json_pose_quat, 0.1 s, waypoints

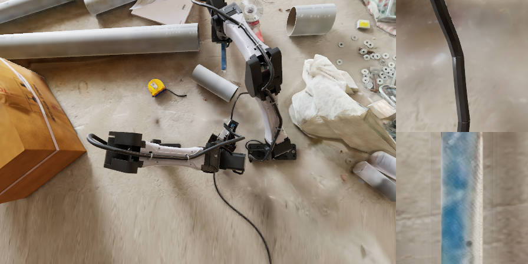R 510 -48 50, 32 -5 -94, 1 -100 5, 24. L 62 -47 80, 53 -23 -81, -47 -88 -5, 7. Camera -10 -12 849, 12 10 -99, 1 -100 -10
{"right": {"position": [0.510, -0.048, 0.050], "rotation": [0.026, 0.986, 0.008, 0.164], "gripper": 0.024}, "left": {"position": [0.062, -0.047, 0.080], "rotation": [0.050, 0.923, -0.236, 0.301], "gripper": 0.007}}

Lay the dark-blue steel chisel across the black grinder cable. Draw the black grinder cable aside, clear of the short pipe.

{"right": {"position": [0.506, -0.047, 0.088], "rotation": [0.009, 0.980, 0.024, 0.196], "gripper": 0.000}, "left": {"position": [0.041, -0.059, 0.075], "rotation": [0.072, 0.922, -0.237, 0.297], "gripper": 0.000}}
